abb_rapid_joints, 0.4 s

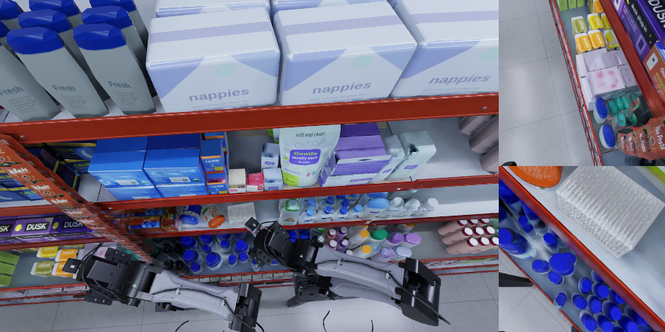R joints 63 55 29 -28 16 13, 151 -23 94, 49 38 -78, 69 -72 9, 88. L joints 74 31 41 -50 0 -1, 54 433 199, 20 72 -67, 96 -27 1, 84. Camera -84 11 980, 51 -1 -86, -6 -100 -2
T_ROB_R: MoveAbsJ [63.0,54.9,29.1,-28.0,16.2,12.7], vmax, fine, tool0;
T_ROB_R: g_MoveTo 87.8;
T_ROB_L: MoveAbsJ [73.9,31.2,40.6,-50.4,0.5,-0.8], vmax, fine, tool0;
T_ROB_L: g_MoveTo 84.1;

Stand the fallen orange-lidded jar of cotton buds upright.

T_ROB_R: MoveAbsJ [69.5,75.9,43.4,-23.3,28.5,22.7], vmax, fine, tool0;
T_ROB_R: g_MoveTo 86.7;
T_ROB_L: MoveAbsJ [73.5,30.7,40.7,-46.7,-1.1,-1.5], vmax, fine, tool0;
T_ROB_L: g_MoveTo 83.9;
